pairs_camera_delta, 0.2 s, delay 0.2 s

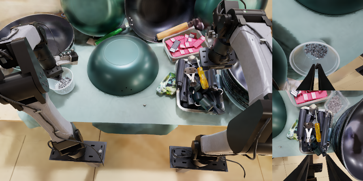R 269 -84 629, 15 29 94, 99 -7 -14, 43. L -342 -58 764, 0 51 86, 55 72 -43, 10. Camera 711, -1 -50 -86

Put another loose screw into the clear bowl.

R: position x=+0 y=+0 z=+0 rotation rx=+0.0 ry=+0.0 rz=-0.1 grip=+1 | L: position x=-1 y=+17 z=+24 rotation rx=-0.6 ry=+0.3 rz=+0.0 grip=-6
